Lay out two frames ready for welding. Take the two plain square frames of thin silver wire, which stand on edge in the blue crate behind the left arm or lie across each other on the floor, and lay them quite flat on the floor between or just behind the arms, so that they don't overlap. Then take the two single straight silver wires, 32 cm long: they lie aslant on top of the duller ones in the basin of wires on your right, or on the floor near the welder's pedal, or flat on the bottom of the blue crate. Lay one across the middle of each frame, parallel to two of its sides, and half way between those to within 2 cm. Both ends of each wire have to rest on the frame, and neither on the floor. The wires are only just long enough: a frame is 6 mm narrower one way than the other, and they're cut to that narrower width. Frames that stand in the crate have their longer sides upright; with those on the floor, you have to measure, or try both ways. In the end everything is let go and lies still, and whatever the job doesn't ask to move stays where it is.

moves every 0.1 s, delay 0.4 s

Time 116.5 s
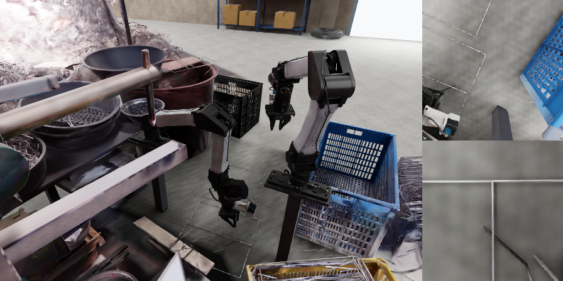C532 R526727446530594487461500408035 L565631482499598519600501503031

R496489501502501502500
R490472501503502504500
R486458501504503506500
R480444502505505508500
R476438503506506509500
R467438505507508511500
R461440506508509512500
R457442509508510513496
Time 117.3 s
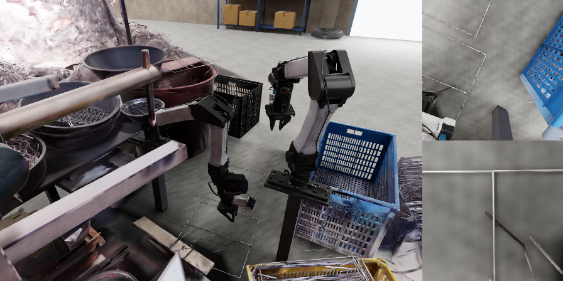C532 R523715447526596489460500408035 L565631482499598519600501503031

R456443512508511513500
R455443514507512513500
R455443514506513512500
R453443515505514511500
R452444515505515511500
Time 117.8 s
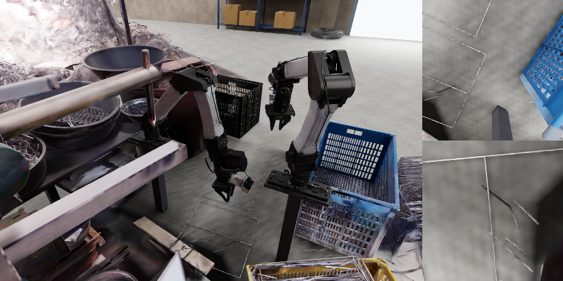C532 R514684448518598491450501413032 L565631482499598519600501503031

R451444515503516510500
R451445516503516509500
R450446516501517507500
R449446516500518506500
R448447515499519504500
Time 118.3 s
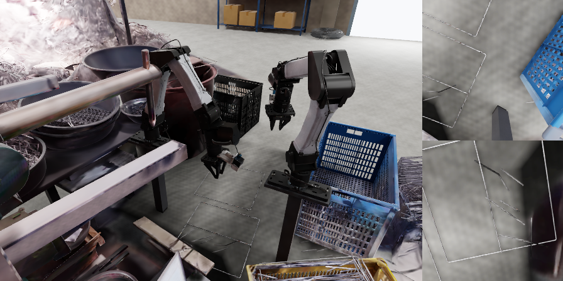C532 R503657451514598489437500422032 L565631482499598519600501503031

R448447514499519503500
R447450511498521501500
R448452509498522500500
R450460505498524499500
R451467503498525500500
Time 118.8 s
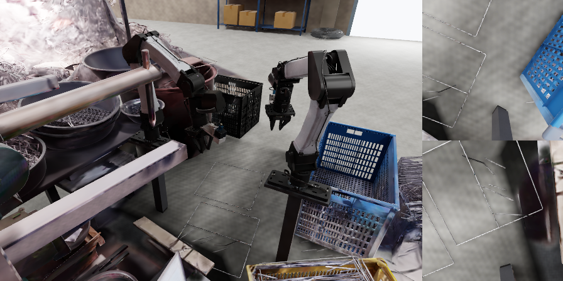C532 R490634456515597482424499435032 L565631482499598519600501503031

R451479502500525501500
R452485502500525502500
R452488501500525502500
R453490502500525502500
R452492503500526502500
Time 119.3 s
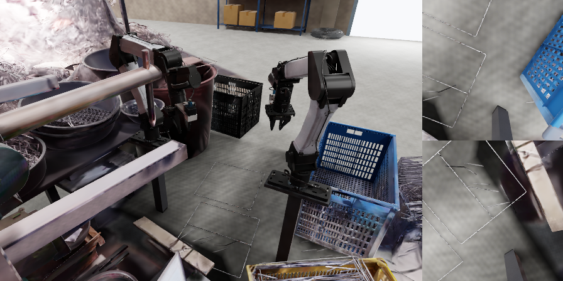C532 R472618458514595474409502459032 L565631482499598519600501503031

R452494504499525503500
R453495506499525503500
R453496507499525504500
R454497509500525505500
R455497510501524505500
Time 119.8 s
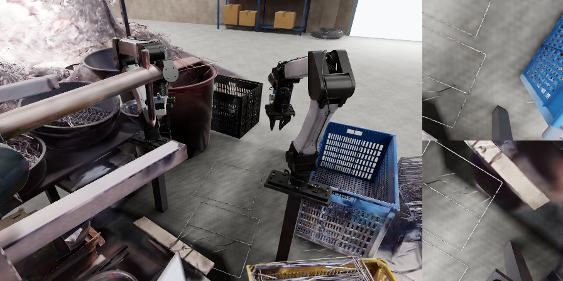C532 R452613459504594466400503496032 L565631482499598519600501503031

R457496512501523506500
R458495512500522506500
R460493513500520507500
R460490514500521507500
R462488515501520507500
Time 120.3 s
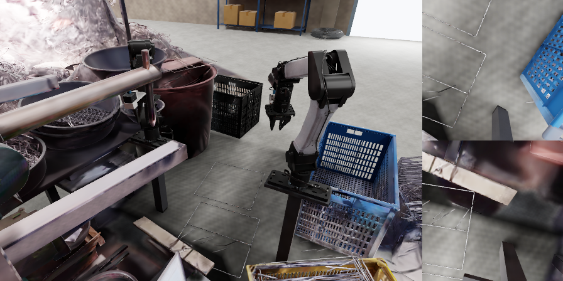C532 R434611463488593465406501535032 L565631482499598519600501503031

R463485515501520507500
R463483516501519507500
R463483518502519507500
R463483518502519506500
R463483516502518505500
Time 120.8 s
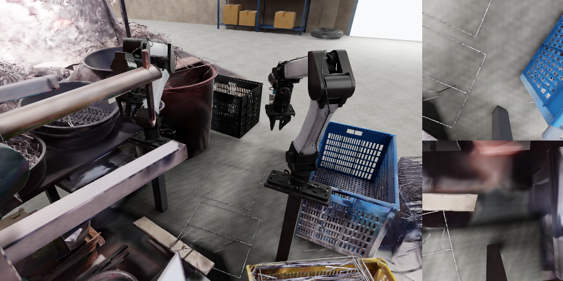C532 R420609469472592471423496563032 L565631482499598519600501503031

R462483515501518504500
R461483514500517504500
R460484515499517504500
R459485516498517504500
R458486517498517504500
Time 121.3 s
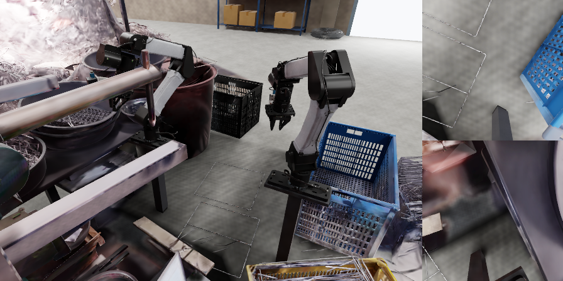C532 R406605479459590487450490586032 L565631482499598519600501503031

R457487518497517504500
R456489519497517504500
R455490520497518505500
R455491521496518505500
R455492523496519505500
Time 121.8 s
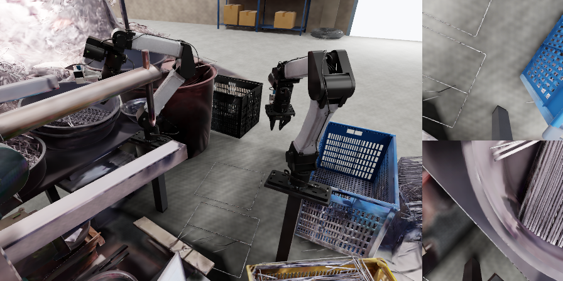C532 R393602489457590502479488597032 L565631482499598519600501503031

R454492525496521505500
R454493526496521505500
R454493527496522505500
R455493530497523506500
R455493531498523506500
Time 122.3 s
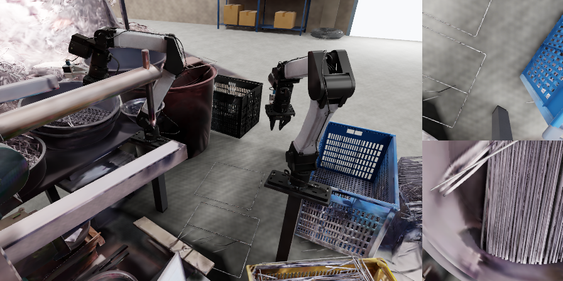C532 R380602499460591511505490599032 L565631482499598519600501503031

R456495532499524505500
R456495533499524504500
R457496534499525504500
R458497535499525504500
R459498535500525504500
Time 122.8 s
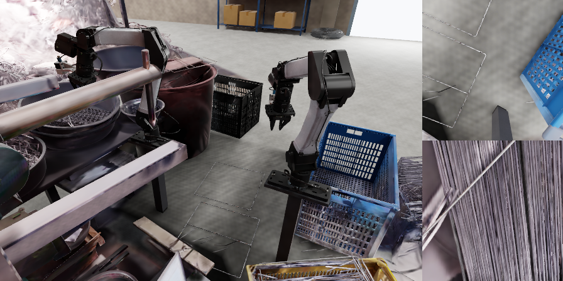C532 R364603510464591519535494594032 L565631482499598519600501503031

R459499536500525503500
R460500536500526503500
R462502537500526502500
R467505534500525501500
R479505526501519500500
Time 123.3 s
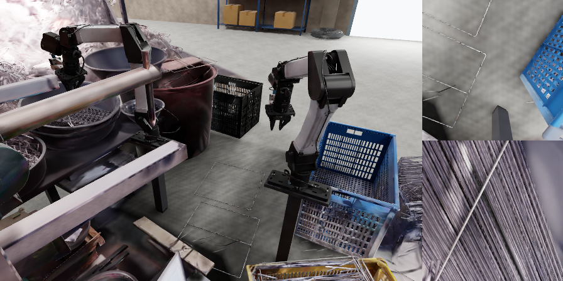C532 R349603521469591527560497580032 L565631482499598519600501503031

R485509523501517500500
R488511521501515500500
R485511521501514500500
R486513520501512500500
R488512518501510500500
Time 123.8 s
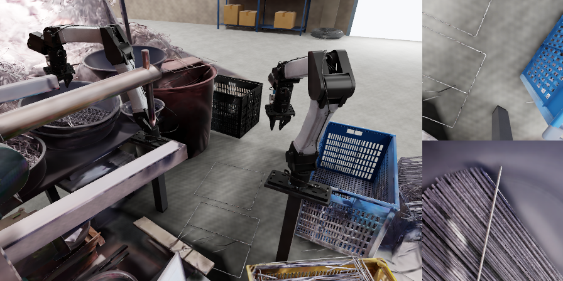C532 R338604529474591533576499565032 L565631482499598519600501503031

R492508514502508500500
R493507513502506500500
R493508512502505500500
R493511512502504500500
R492513512502504500500
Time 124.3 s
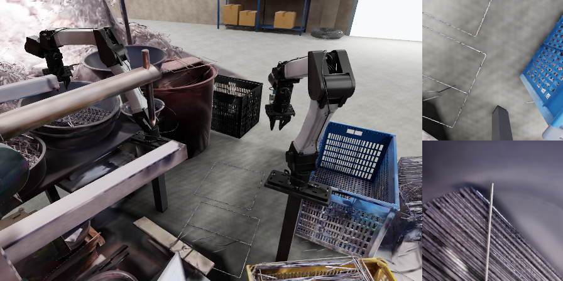C532 R334607533477591535584500555032 L565631482499598519600501503031

R492515512502504500500
R494515511502504499500
R496515510502503498500
R497513510501503498500
R498512509501503498500
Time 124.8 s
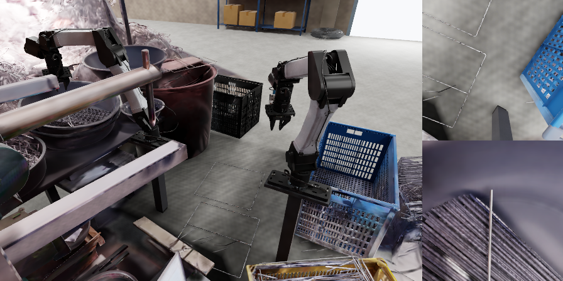C532 R333608534477590536585501553032 L565631482499598519600501503031

R498512509501502498500
R498512509501502498500
R498511508501502498500
R499507505
R499502502
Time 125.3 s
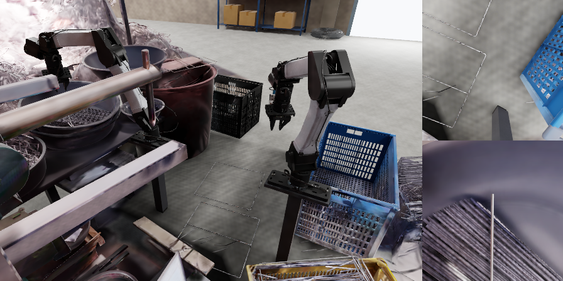C532 R333609535477590537586501552032 L565631482499598519600501503031

hold
hold
hold
R501502499
R501506498
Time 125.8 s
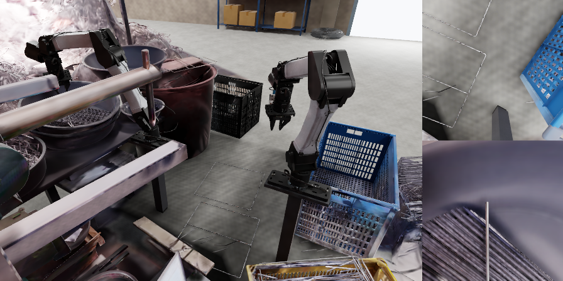C532 R332612537479590538586499550032 L565631482499598519600501503031

R501516496
R501521494
R500514495
R497509496501499503504
R494503496501499505500
R495504495501499505500
R496503495501499504500
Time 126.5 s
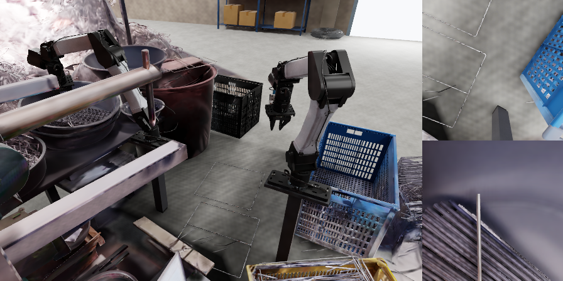C532 R335621536484592537587495549032 L565631482499598519600501503031

R496500495501499504500
R495497495501499504500
R496498496501499504500
R497499496501499504500
R498498496501499503500
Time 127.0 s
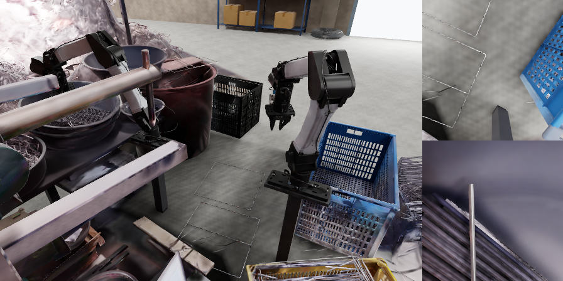C532 R334627536483591537587496549035 L565631482499598519600501503031

R498498495
R498499495
R499500494
R500500494
R501500494
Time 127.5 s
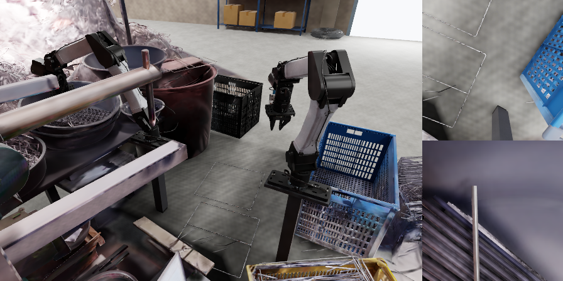C532 R333628536481590539587498549035 L565631482499598519600501503031

R501500493
R501500493
R501500493
R501500494
R501500494
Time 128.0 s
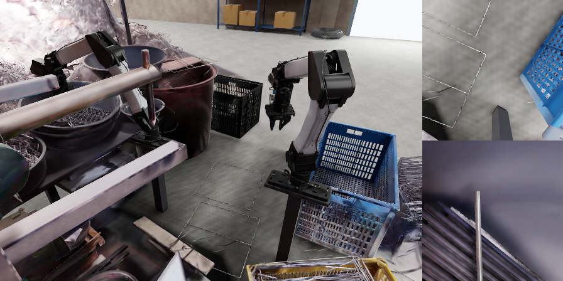C532 R333628537480590540587498548035 L565631482499598519600501503031

R501500494
R501500495
R502500496
R502500498
hold
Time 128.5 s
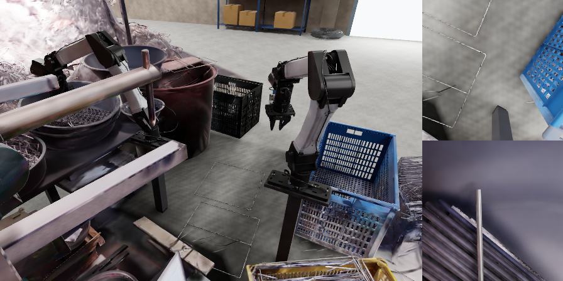C532 R333628536480589540587498549035 L565631482499598519600501503031

hold
hold
hold
R501501501
R501503501
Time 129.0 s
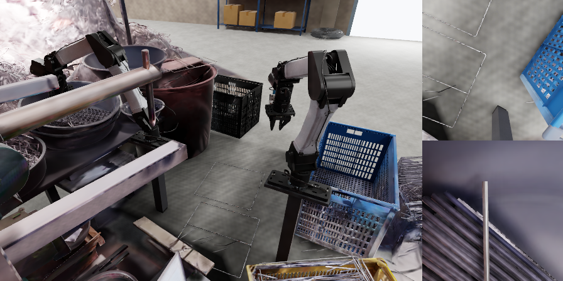C532 R333628535479590539587499549035 L565631482499598519600501503031

R501503501500500500495
R500503501500500500495
R500503501500500500494
R500502502501500499494
R500502502501500499494
R500502503501500499494
R500502503501500499494
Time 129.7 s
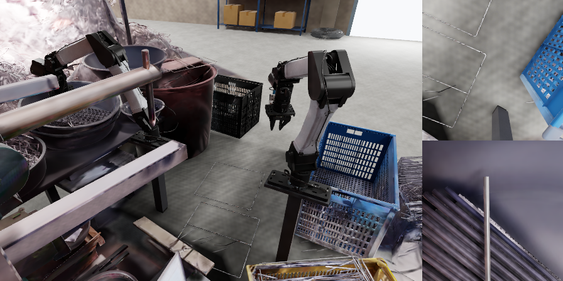C532 R333628534478590537587500550030 L565631482499598519600501503031

R500502503501500500494
R500502503501500500494
R500502503501500500494
R501502502501500499494
R501502502501501499495
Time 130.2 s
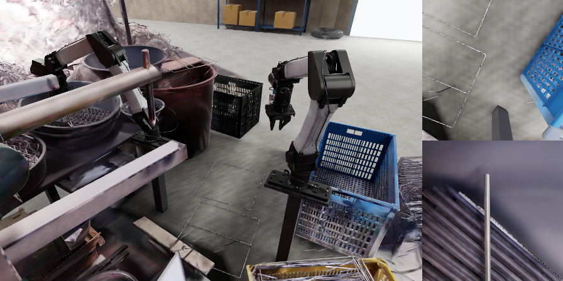C532 R333628534479590537587500550018 L565631482499598519600501503031

R501502502501501499495
R501501502501501499495
R501501502501501499495
hold
hold
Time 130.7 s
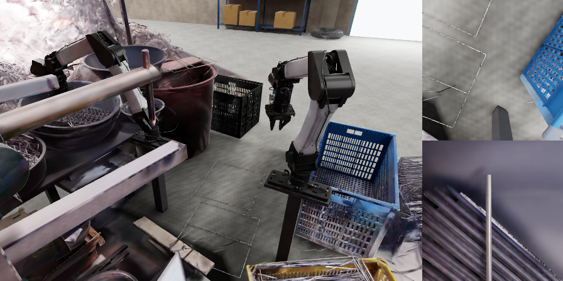C532 R333629534479590537586500550005 L565631482499598519600501503031

hold
R499501500500500500507
hold
hold
hold
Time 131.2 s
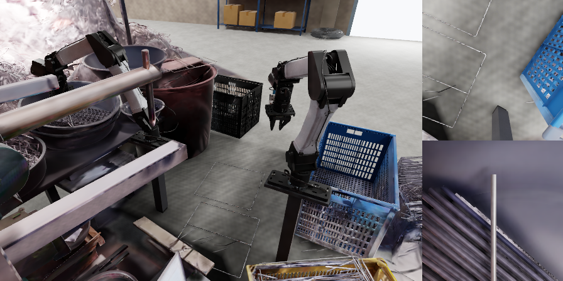C532 R333629535479590538587499550004 L565631482499598519600501503031

hold
R499495500500500501490
R499489500500500503497
R499484500500500504498
R498480500501500505498
R498477500500500505498
R497474500500500505498
R497466500499500504498
R495459499498500503498
R495453499496500502498
R498455498494500500498
R503461496493499497498
R508464494492499495498
R514467487491496495498
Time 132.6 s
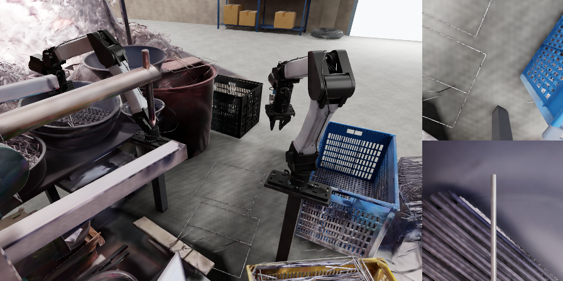C532 R332620535479590538587499550004 L565631482499598519600501503031

R519469482491494495498
R522476479491493496498
R519480480493493498498
R515482482494493500498
R512479485496494503498
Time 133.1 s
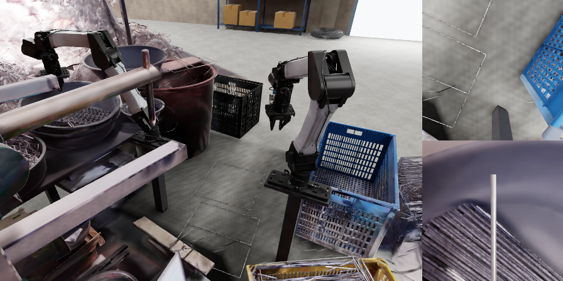C532 R332608534483593533586498551004 L565631482499598519600501503031

R511477486496494504498
R509477487497495505498
R509478486497495505498
R509479486497495505498
R509480486497495505498
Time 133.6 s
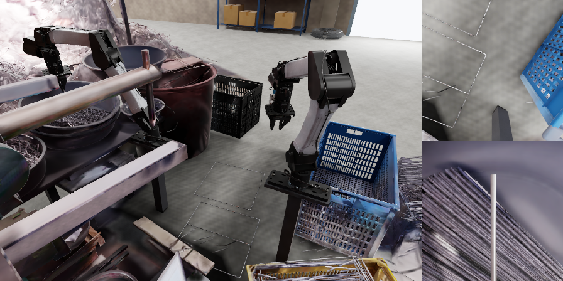C532 R337607531489596527583494555004 L565631482499598519600501503031

R506480487497496506498
R504481488498496506498
R503482490498497506498
R502483490498497506498
R502482491498497506498
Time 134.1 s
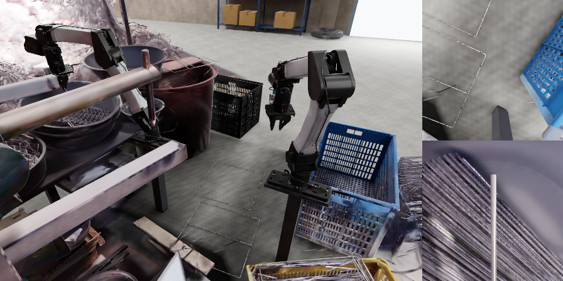C532 R340605530489596525582495558004 L565631482499598519600501503031

R502482491498497506498
R501483492499498505498
R501489494499499504498
R500497497
hold
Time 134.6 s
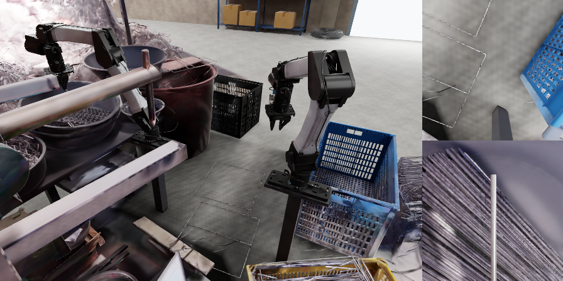C532 R340604528486596524581497559004 L565631482499598519600501503031

R499503501
R500502502
R500502502
R500502501
R500502502
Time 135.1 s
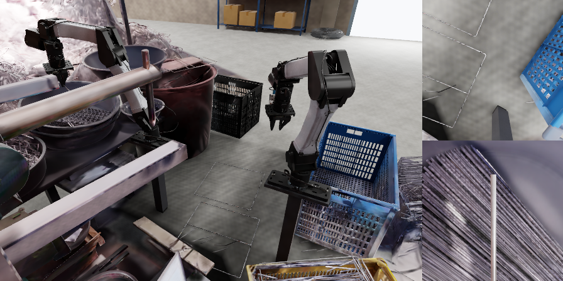C532 R341600526483596523580500560004 L565631482499598519600501503031

R500502502
R500502501
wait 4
R501500498501499499498
R503500495501498499498
R511498488501494499498
R518495480501491500498
R524487472502488502498
R525480468503486505498
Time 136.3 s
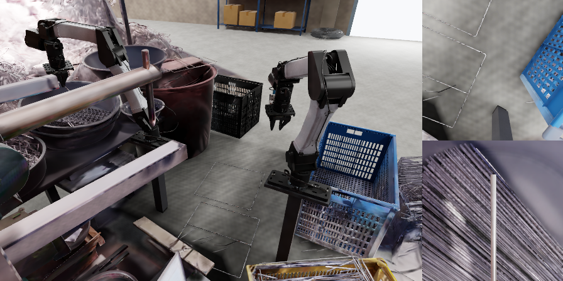C532 R341601526483596522580500560004 L565631482499598519600501503031

R525481467503485506498
R526487468503485505498
R526491469503485504498
R525492470503485504498
R525492470503485504498
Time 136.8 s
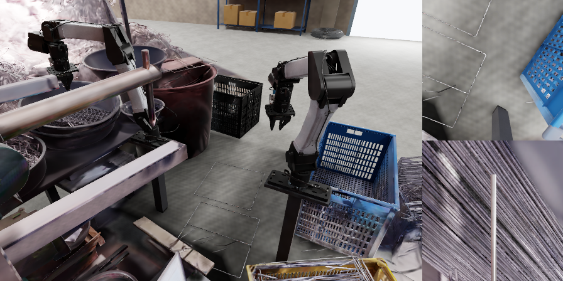C532 R351600516483596521571497570004 L565631482499598519600501503031

R526493471503485505498
R527494472503486505498
R527495472502486505498
R527495472502486505498
R527496472502486504498
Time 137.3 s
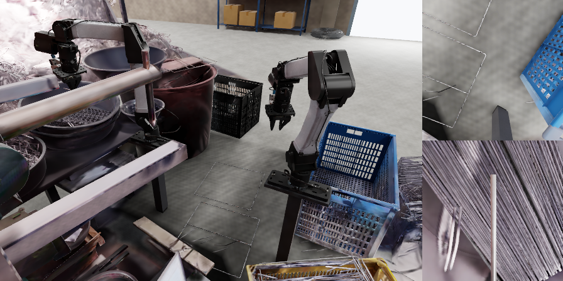C532 R364599502477596518556498583004 L565631482499598519600501503031

R528498472502486504498
R530499473502486503498
R532500474502488503498
R532500475501488503498
R532501476500488503498
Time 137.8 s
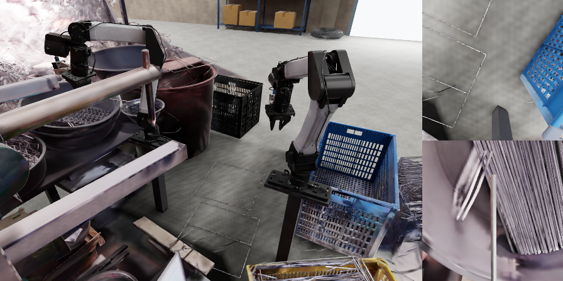C532 R376598489470594513536499593004 L565631482499598519600501503031

R531502477500489503498
R532504478499489503498
R532507478499489502498
R531508479499490502498
R531510480499490501498
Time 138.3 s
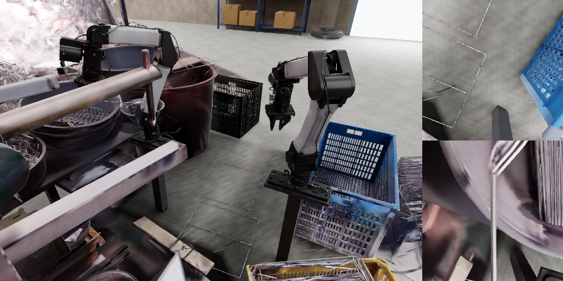C532 R391600475465593503511501599004 L565631482499598519600501503031

R531511481499491501498
R531512483499492501498
R532513485500491501498
R533514487500491500498
R532514489500491500498
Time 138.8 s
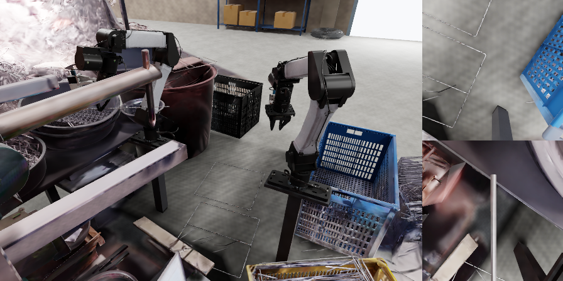C532 R404604465465594494491503600004 L565631482499598519600501503031

R533513491500491501498
R534512492500491502498
R534512493500490502498
R534511496500491502498
R535511498500491502498
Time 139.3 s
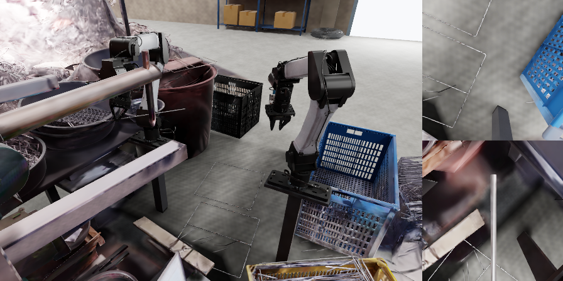C532 R419610458470595488469502595004 L565631482499598519600501503031

R535510499500490502498
R535511502501490503498
R535510503500490503498
R536510504499490503498
R535511505498491503498
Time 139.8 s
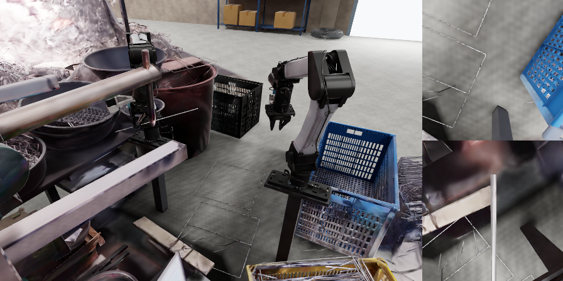C532 R437615456474595483448501585004 L565631482499598519600501503031

R534512507498491503498
R533514509498490502498
R532516511497489502498
R531518513497489501498
R531519514496488501498
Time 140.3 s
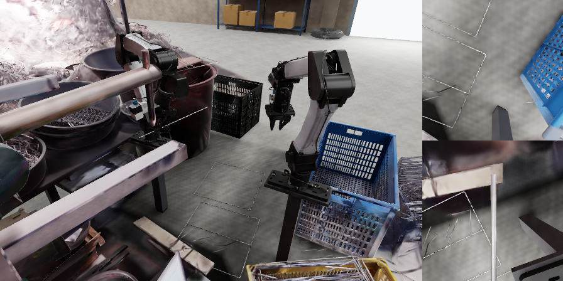C532 R455621460476595481429496571004 L565631482499598519600501503031

R530521514496488500498
R530522515496487500498
R530523515496487499498
R530523516496486498498
R530524517496486498498
